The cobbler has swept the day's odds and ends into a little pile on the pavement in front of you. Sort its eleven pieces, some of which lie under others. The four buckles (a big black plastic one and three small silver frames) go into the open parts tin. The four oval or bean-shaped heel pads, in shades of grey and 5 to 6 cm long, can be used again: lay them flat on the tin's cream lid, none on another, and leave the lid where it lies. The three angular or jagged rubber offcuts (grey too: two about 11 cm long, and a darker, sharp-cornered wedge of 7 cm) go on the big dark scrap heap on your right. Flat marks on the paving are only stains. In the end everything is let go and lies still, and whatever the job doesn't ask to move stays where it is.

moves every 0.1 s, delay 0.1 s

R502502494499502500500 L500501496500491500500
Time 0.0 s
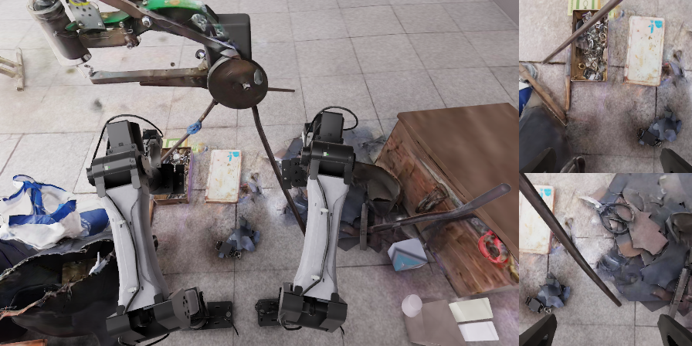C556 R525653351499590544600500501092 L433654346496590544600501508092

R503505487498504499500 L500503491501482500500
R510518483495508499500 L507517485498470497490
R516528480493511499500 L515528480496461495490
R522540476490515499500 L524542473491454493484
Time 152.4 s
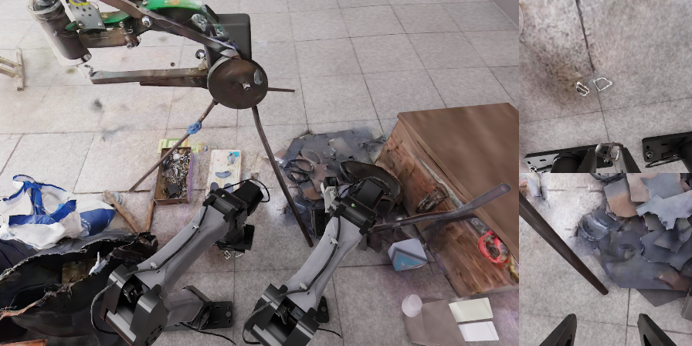C556 R539686334490591541599507507056 L477698318500600497599500486022

L498497500
L498497500
L499497500
L499497500
L499497500
L499497500
L499497500
L499497500
L499497500
L500497501
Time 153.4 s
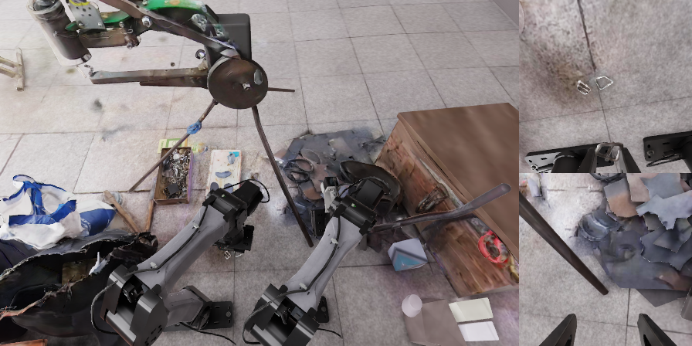C556 R539686334490591541599507507056 L477698318499600497599500485022

L500498501
L501498501
L501498501
L492493508503509503500
L483489516504518507500
L472489538507530510500
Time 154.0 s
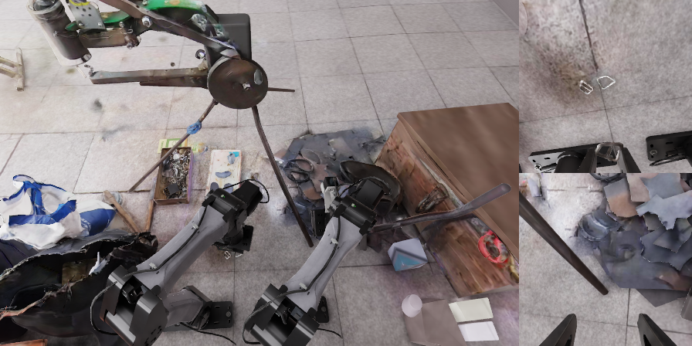C556 R539686334490591541599507507056 L475697318497600497598502482022

L465493557509539512500
L454498571509546516500
L449500580509552518500
L447498588512554518500
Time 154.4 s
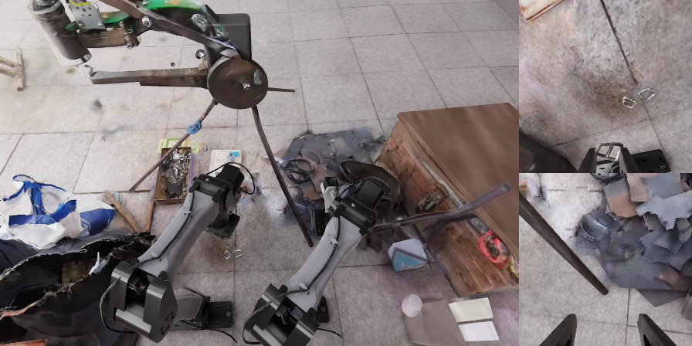C556 R539686334490591541599507507056 L461695332486599504588514454022

L447496592515554518500
L451495592517553515500
L454494593519553512500
L456495589519545509500
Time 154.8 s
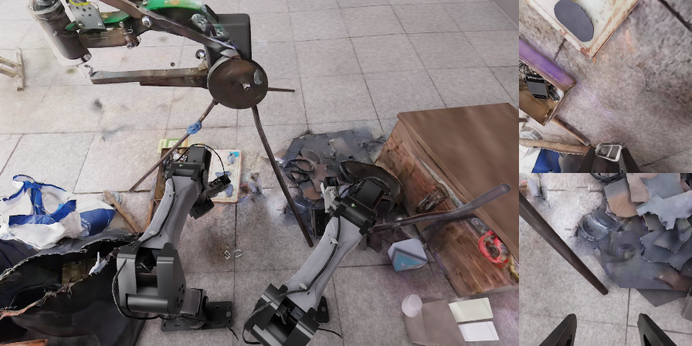C556 R539686334490591541599507507056 L441696352477595519556529423022

L457497584518538507500
L462501577515527504500
L464504572514519502500
L474518557511512500500
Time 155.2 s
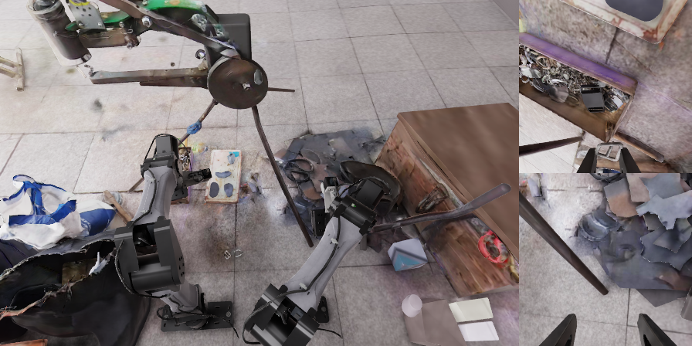C556 R539686334490591541599507507056 L423699370478592533530538413022

L482530542508508499500
L494532528506505498500
L500530520505504498500
L503524514504503497500
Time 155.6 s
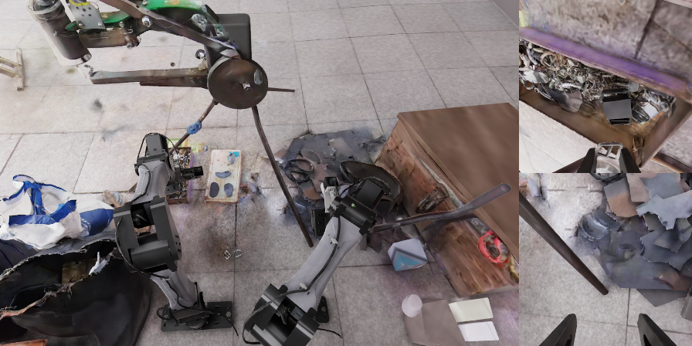C556 R539686334490591541599507507056 L416707379479591536525540412022

L503519512503502497500
L503514511504502497500
L503512509503502497500
L503510509503501497514
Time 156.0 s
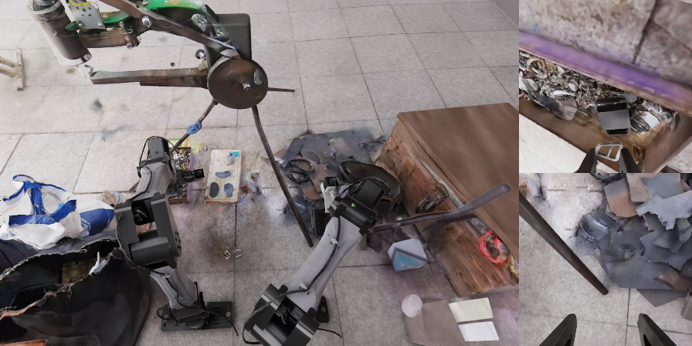C556 R539686334490591541599507507056 L417710379479591535524540411022

L503509510503501497511
L503509510503501497506
L503509509503501497500
L503508509503501497500
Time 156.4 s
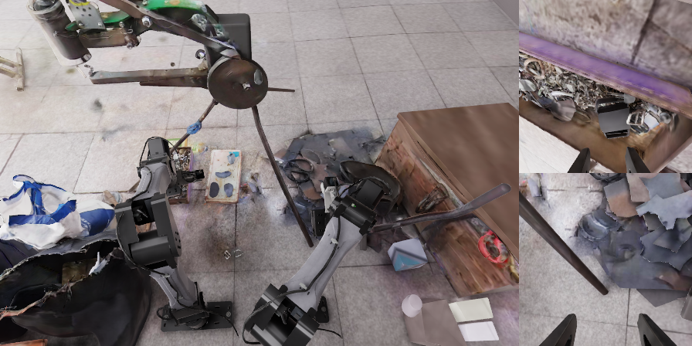C556 R539686334490591541599507507056 L417710379479591535524540411033

L503508510503501497500
L504497507503501497500
L504486505503501497500
L505475501502500497500
L506464498502499497500
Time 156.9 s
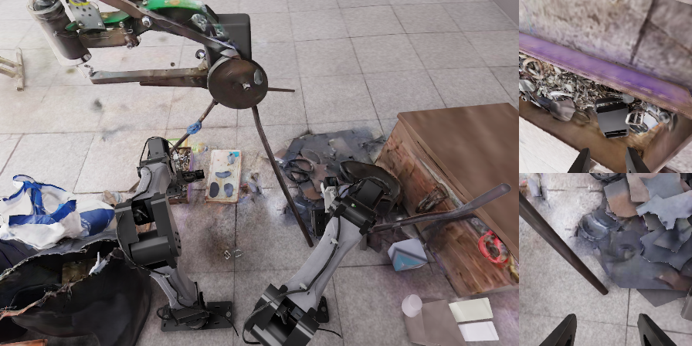C556 R539686334490591541599507507056 L417710378480592534524539411033

L519463477502496498500
L533469456500493499500
L547480437495492497500
L556492430489492495500
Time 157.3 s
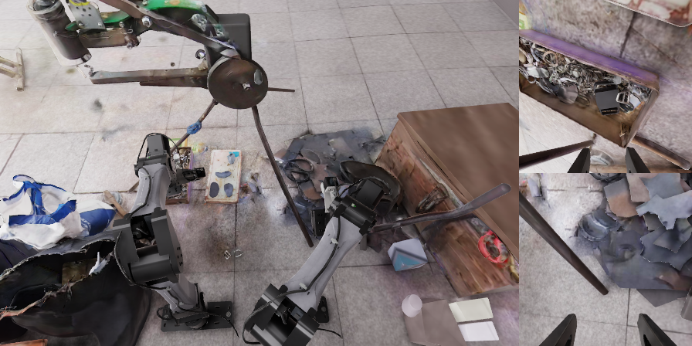C556 R539686334490591541599507507056 L422699371479591535526539412033

L556500429484491492500
L556504428481491491500
L557504428480491490504
L559502427479491489500
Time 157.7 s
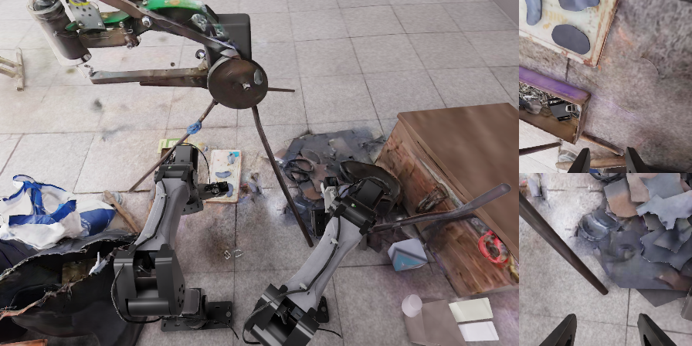C556 R539686334490591541599507507056 L442696352484596522529526408033

L558501431481490489505
L559500434482491489500
L558509449488493488500
L556516462493494488500
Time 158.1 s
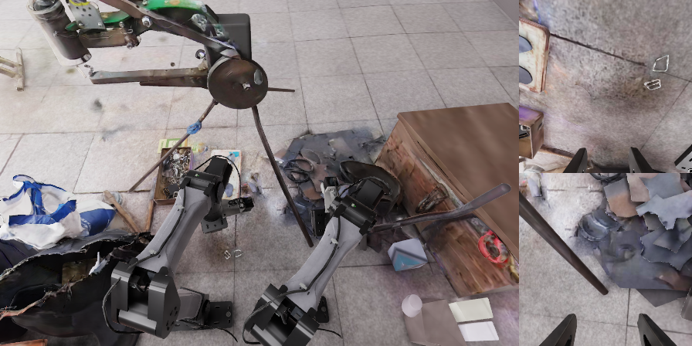C556 R539686334490591541599507507056 L462694334492599508531511406038

L540527475496495491500
L528531487499496493500
L517526495500497494500
L513519497500498495500
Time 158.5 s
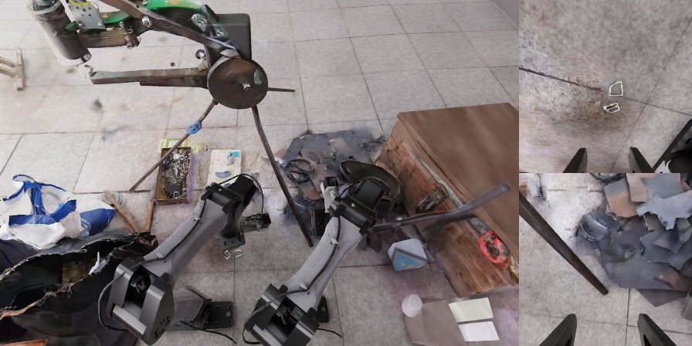C556 R539686334490591541599507507056 L472702325494600501531503405038

L513513500499499495500
L512512500498499496500
L511511500498499496500
L510510500498499497500
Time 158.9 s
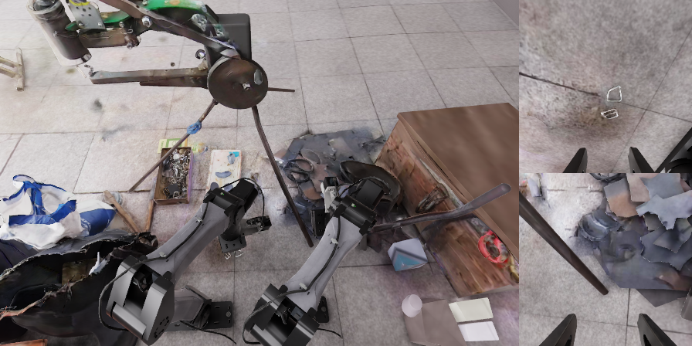C556 R539686334490591541599507507056 L472704324495600501532503405038

L509509499498499496500
L509508499498499496500
L509508499498499496500
L509508499498499496500
L509508499498499496500
L509508499498499497500
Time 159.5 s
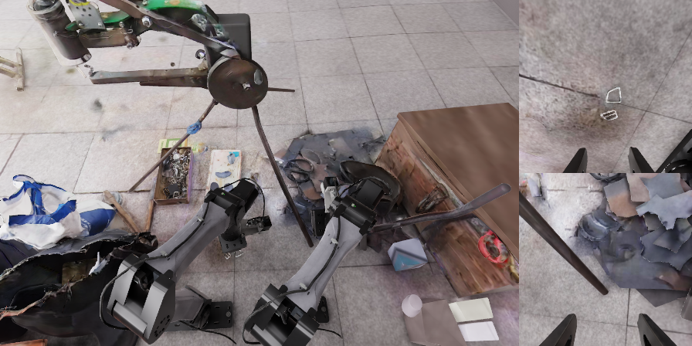C556 R539686334490591541599507507056 L473705324495600501532502405038

L508506500499499497500
L506504500
L504502500
L503502500
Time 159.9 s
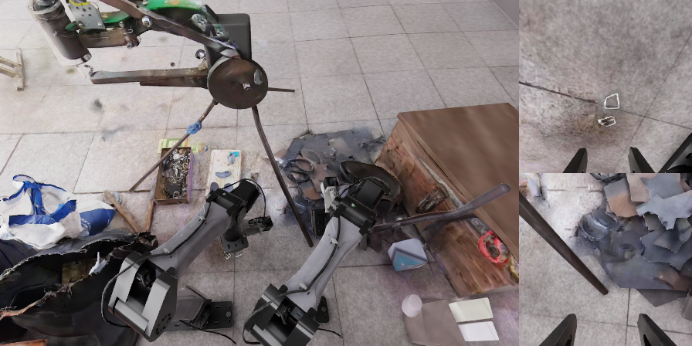C556 R539686334490591541599507507056 L474706324497600500533501405038

L503501500
L503501500
L503501500
L503501500
L503501500
L503501500
L503502500
L502501500
L502501499
hold
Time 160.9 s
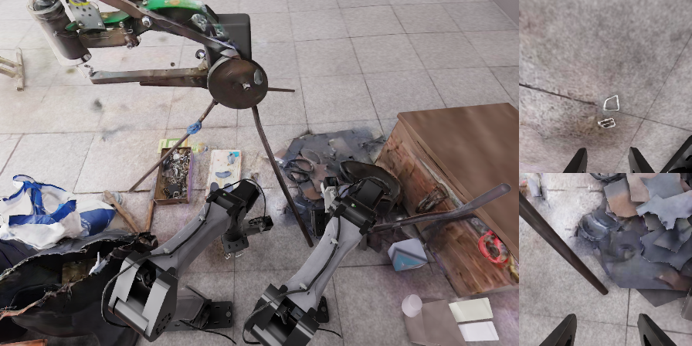C556 R539686334490591541599507507056 L474707324498600500533501406038

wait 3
L504507504502499499505
L508513507504499497505
L509523507503499497500
L510530507503500498500
L508531505
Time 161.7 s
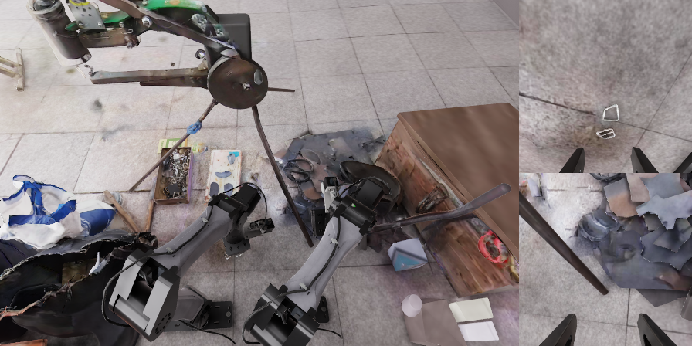C556 R539686334490591541599507507056 L476712324499600501533501406042

L506529505
L503524505502500499500
L502521505
L501515503500500500500
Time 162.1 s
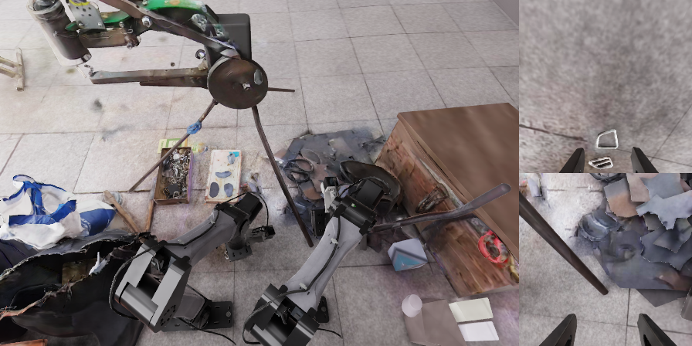C556 R539686334490591541599507507056 L476721323499600501533501406042

L500510501
L500505501500500500500
L499503500
hold
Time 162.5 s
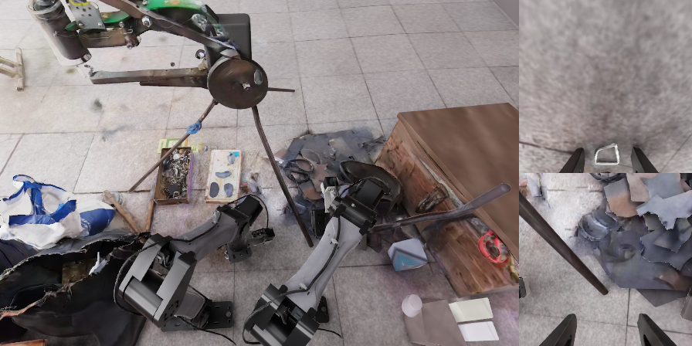C556 R539686334490591541599507507056 L476724323498600500533501406042

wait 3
L500501500499500501495
L500501500499500501495
L499501501500500501492
L499501502500500501492
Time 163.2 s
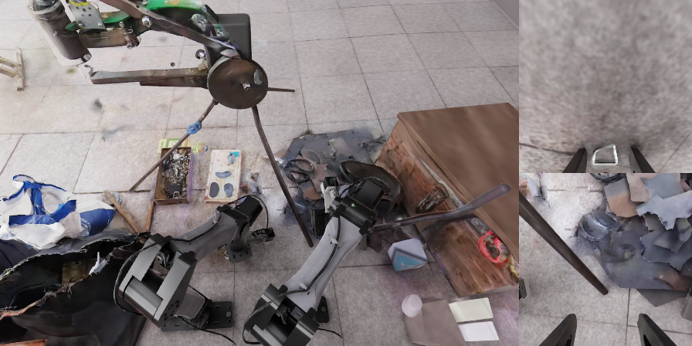C556 R539686334490591541599507507056 L476724323499600500533500406037

L499501502500500501492
L499501502501500501492
L499501502501500501492
L498501502501500502492
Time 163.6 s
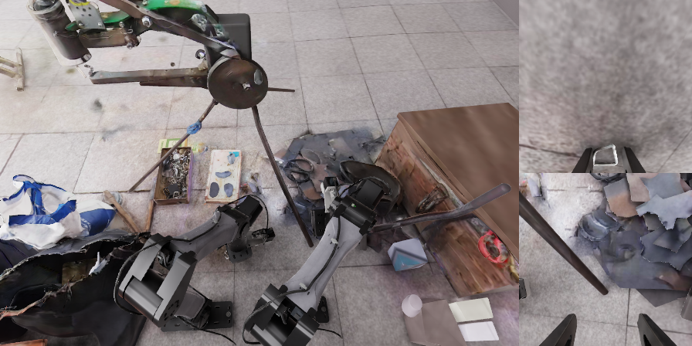C556 R539686334490591541599507507056 L476724323499600499533499406026

L498501503501500502492
L498501503501500502492
L498501503501500502492
L498501503501500502495
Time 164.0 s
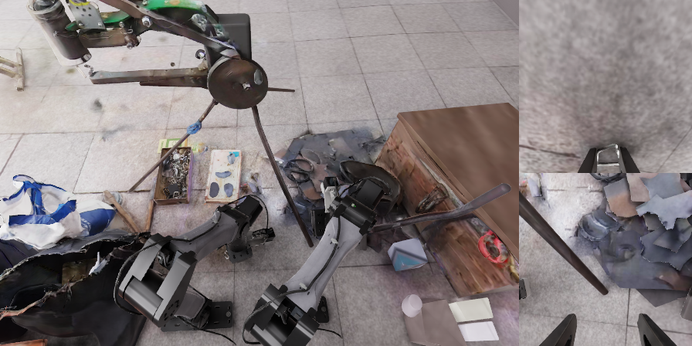C556 R539686334490591541599507507056 L476724323500600499533499406020

L498501503501500502495
L498501503501500502506
L498501503
L498501503
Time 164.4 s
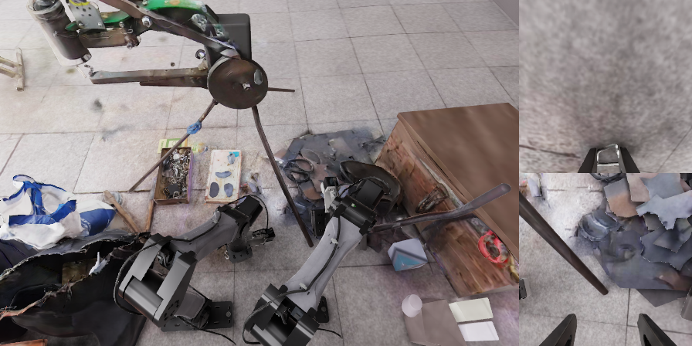C556 R539686334490591541599507507056 L476724323500600499533499406020

L498501502
L499501502
L498501502
L498501502
L498501502
L499501502
L498501502
L498501502
L499501502
L499501502
L498491501
L497482500500500502500
L494472496498500503500
L492462494498500504500
L491450492498500503500
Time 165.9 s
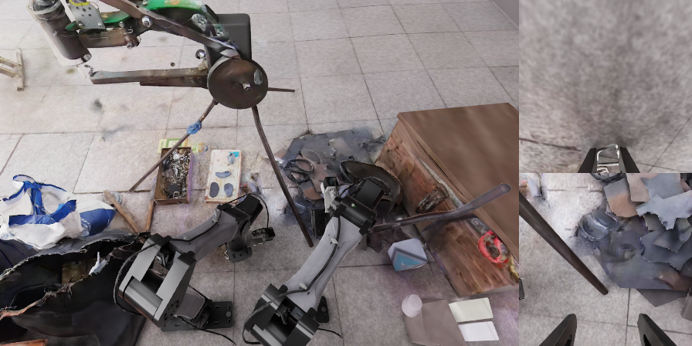C556 R539686334490591541599507507056 L476722322498600498533499406020

L489442489497500503500
L490436490498500503500
L491434491499500502500
L494446494501500501500
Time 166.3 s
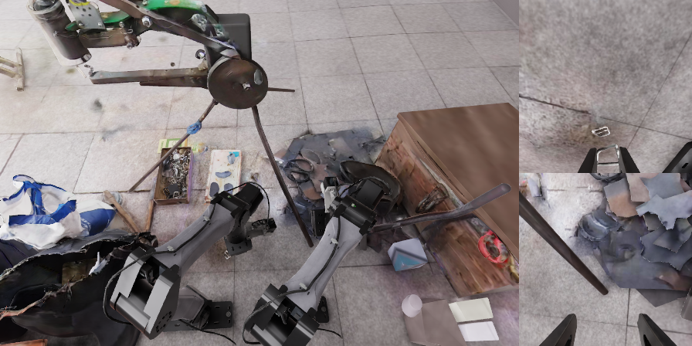C556 R539686334490591541599507507056 L477706323499600499533500406020

L495458497502500500500
L494481496500500502500
L494496497498500503500
L494499497498500503500
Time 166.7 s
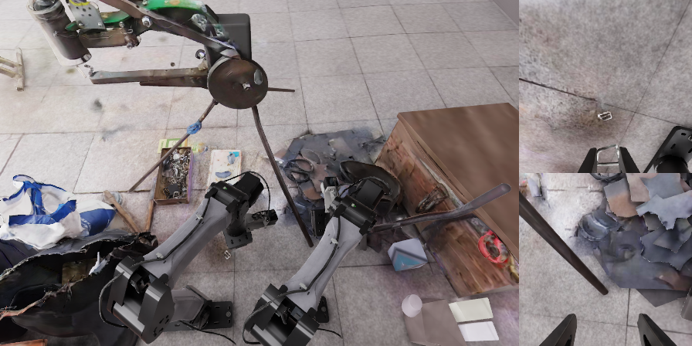C556 R539686334490591541599507507056 L478697324500600501533501406020

L494498497
L495497497
L495496497
L495496497
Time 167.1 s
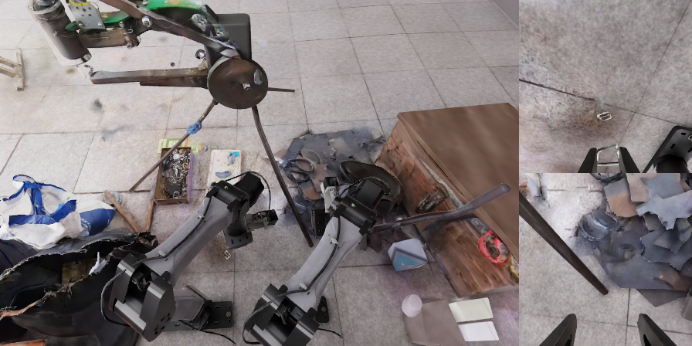C556 R539686334490591541599507507056 L478698324499600500533500406020

L495496497
L495496497
L495496497
L496496497
L497496499
L499496500
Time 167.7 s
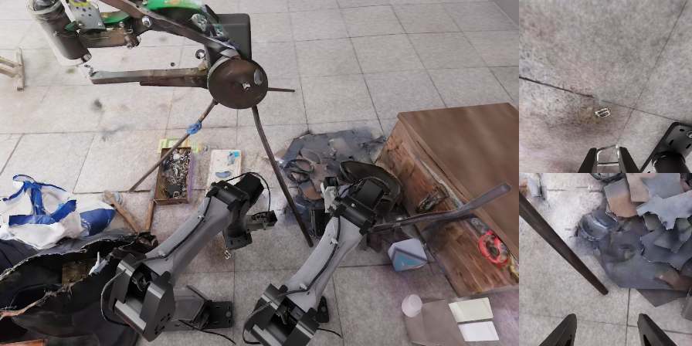C556 R539686334490591541599507507056 L477698323498600499533499406020

L500496501
L501496501
L501496501
L501496502
L501496502
L501496502
L501496501
L501496502
L496488515508503498500
L491481528515506498500
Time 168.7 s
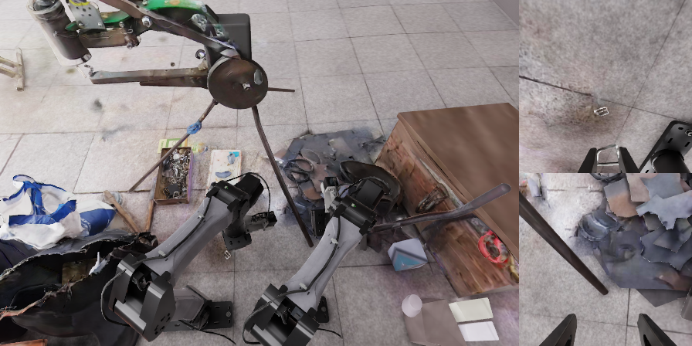C556 R539686334490591541599507507056 L476698323497600498533499406020

L476484544517508500500
L466491555518510503500
L454496568519510504500
L448497576521511505500
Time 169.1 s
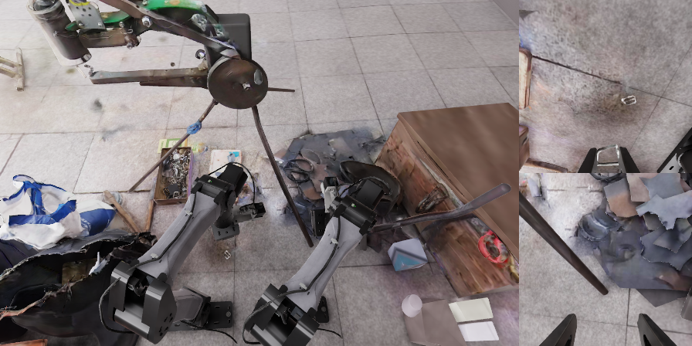C556 R539686334490591541599507507056 L466695333495600508531509406020

L444497580522510505500
L443494582523510506500
L447493582523510504500
L450492583523510502500
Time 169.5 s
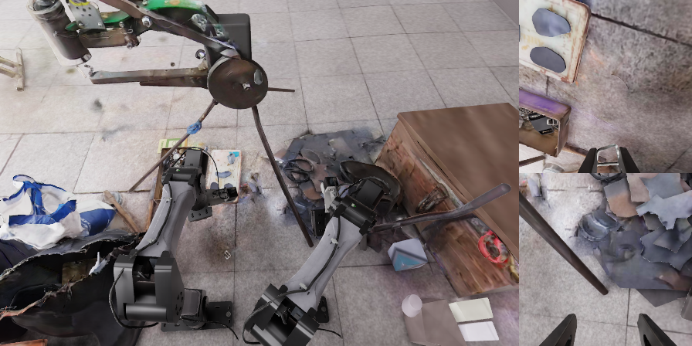C556 R539686334490591541599507507056 L446697350490597521530523407020

L452494578520509502500
L455496573518508501500
L459500568516506501500
L462503564514505500500
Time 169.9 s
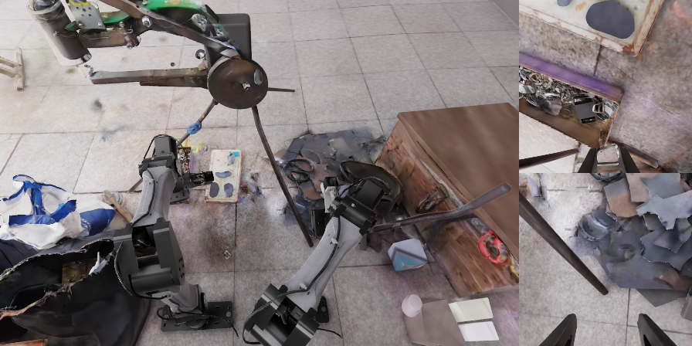C556 R539686334490591541599507507056 L427699368487594531527533410020

L472516550511504500500
L481527537508503499500
L492528524506503499500
L498526516505503498500
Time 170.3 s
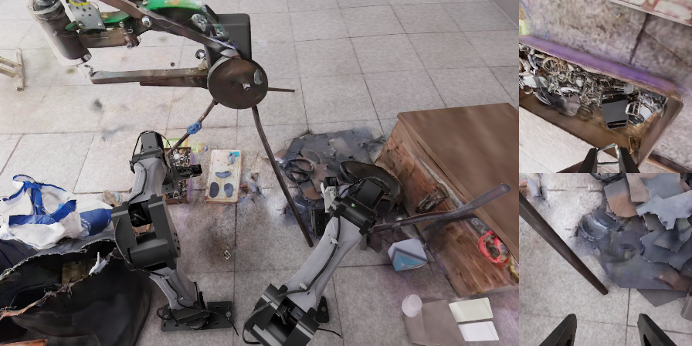C556 R539686334490591541599507507056 L417706379487593534527536411020

L501520510504502498500
L501516508504502498500
L501510508504502498500
L501508508504502498500
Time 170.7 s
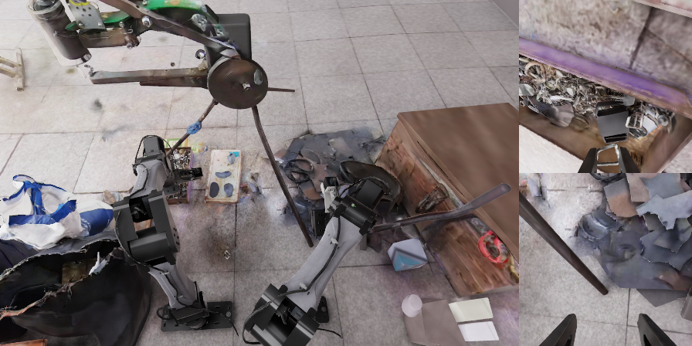C556 R539686334490591541599507507056 L417711379487593534526536410020

L501507508504502498514
L501507507504502498511
L501507507503501498506
L501507507503501498500
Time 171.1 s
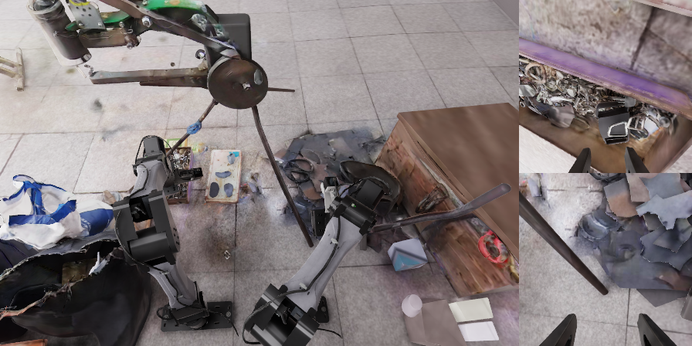C556 R539686334490591541599507507056 L417711380487593534526536411032

L501506507503501498500
L501506507503501498500
L502494504503501498500
L502483502503501498500
L503472499502500498500
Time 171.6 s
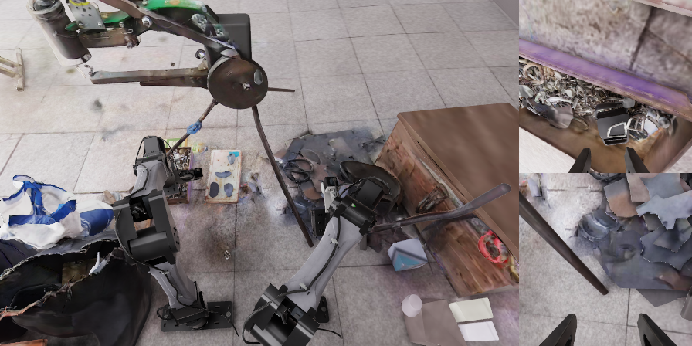C556 R539686334490591541599507507056 L417711379487593534526536410032

L504461498503499498500
L515460477502492499500
L527466455501485500500
L536475438498470499500
